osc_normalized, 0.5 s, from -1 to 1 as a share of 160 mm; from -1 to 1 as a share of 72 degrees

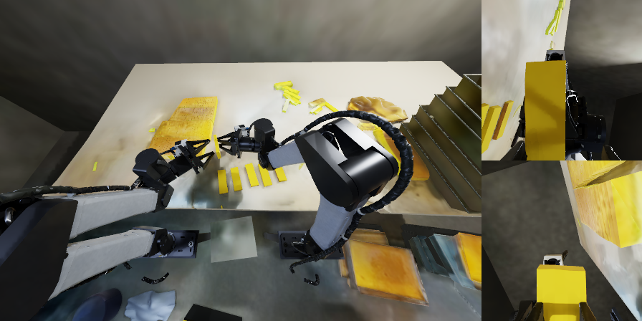R 350 76 131, 17 98 -13, -27 -8 -96, 28. L 308 106 157, 66 -74 -10, 25 9 96, 58. Camera 45 -15 571, 46 1 -89, 0 -100 -1

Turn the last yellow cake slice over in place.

[-0.286, 0.075, -0.204, -0.440, -0.148, 0.049, 0.54, 0.014, 0.755, 0.075, 0.006, -0.007, 0.196, -0.29]
